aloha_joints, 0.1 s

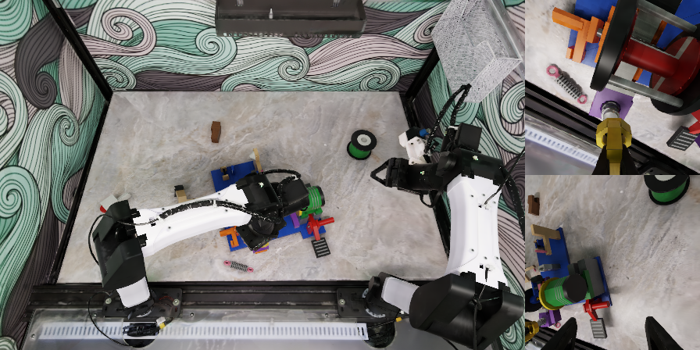R joints -19 73 69 -69 -32 -9, 269 -307 221, 42 41 -81, 0 -89 -45, 58. L joints -64 104 88 -74 1 -101, 140 -4 137, 0 -2 -100, 59 -81 1, 10. Camera -90 0 890, 48 -1 -88, 0 -100 1
[-1.115, 1.815, 1.540, -1.286, 0.022, -1.765, 0.10, -0.338, 1.275, 1.206, -1.203, -0.551, -0.150, 0.62]

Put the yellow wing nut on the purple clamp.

[-1.112, 1.818, 1.528, -1.286, 0.009, -1.762, 0.00, -0.338, 1.275, 1.206, -1.203, -0.551, -0.150, 0.62]
